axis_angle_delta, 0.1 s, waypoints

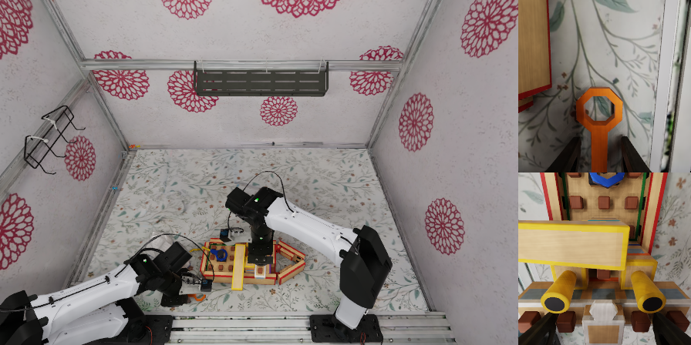R 191 -60 141, 0 2 -100, 100 -4 0, 91. L 94 169 14, -1 -26 -96, -100 1 0, 38. Camera -130 -65 890, 63 1 -77, 0 -100 -1

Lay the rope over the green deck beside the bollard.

right position: 0.1 0.1 0.1; rotation: -0.86 -0.37 -0.36 0.7; gripper: 9.2
left position: 0.2 -0.1 0.1; rotation: 0.74 -0.65 -0.18 0.7; gripper: 3.8
